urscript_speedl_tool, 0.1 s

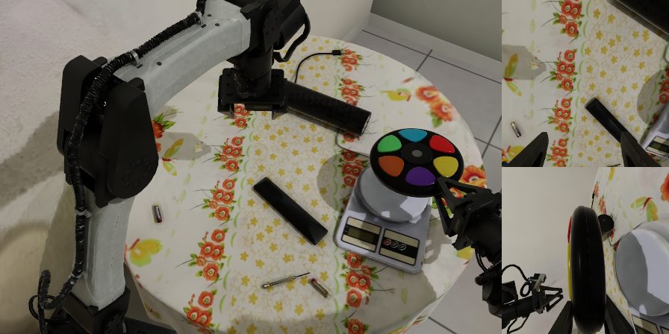R 331 585 400, -36 18 92, 13 98 -14, 29. L 6 540 536, 1 97 24, 100 0 -3, 69. Camera 719, 0 80 61, 100 0 0

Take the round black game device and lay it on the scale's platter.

speedl(in_tool([-0.005, 0.004, 0.001, 0.00, 0.00, 0.00]), a=5) # right
rq_move(215) # right
speedl(in_tool([0.000, 0.000, 0.000, 0.00, 0.00, 0.00]), a=5) # left
rq_move(66) # left
